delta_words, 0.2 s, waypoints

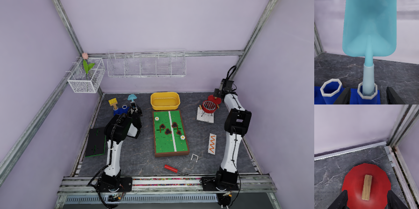R 509 774 761, 18 66 73, 97 1 -25, 49. L -189 783 630, -27 2 96, 96 1 27, 47. Camera 877, -1 77 64, 100 1 0

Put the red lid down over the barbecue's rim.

R right 1 down 17 away 5 tipaway 1 cw 1 open 1 L up 1 cw 1 open 1
